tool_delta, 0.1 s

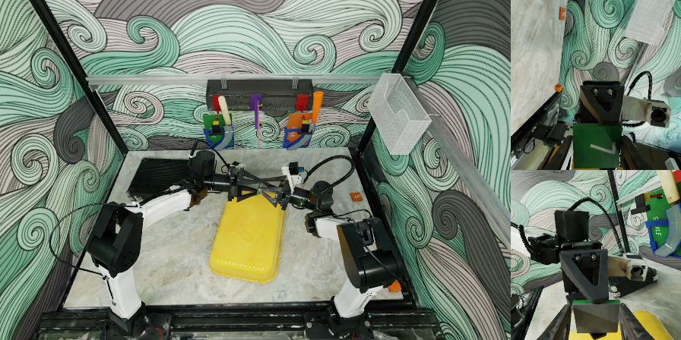R 26 656 483, -95 -11 29, 25 28 93, 42. L 3 666 487, 99 14 -3, 15 -96 25, 42. Camera 908, 0 77 64, 100 0 0

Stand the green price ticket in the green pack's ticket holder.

R500500500500500500521 L499500500500500500458
